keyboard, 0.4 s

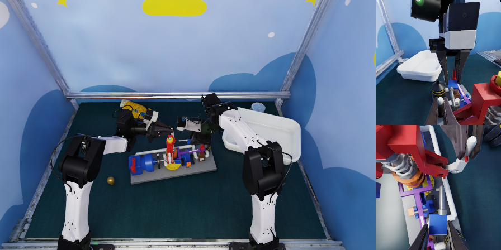R 19 738 525, -55 83 7, 7 -3 100, 23. L -73 710 557, 100 -1 -5, -5 9 -99, 8. Camera 883, 0 77 64, 100 0 0

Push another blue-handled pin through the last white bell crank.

R> x23 L> f3 s9 x5
